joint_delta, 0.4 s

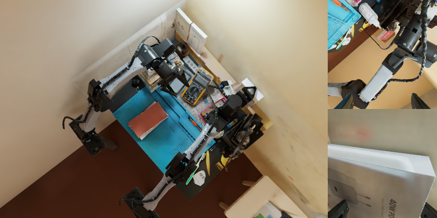R joints 11 150 137 -7 11 -87, 717 -118 171, 93 -1 -35, 36 2 93, 89. L joints -1 126 129 -75 65 -69, 460 73 274, 12 -91 -41, 78 -16 60, 72. Camera 205 -138 1392, 13 16 -98, 78 -62 0

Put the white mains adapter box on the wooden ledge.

R514333318528502526503 L502460427542465554501
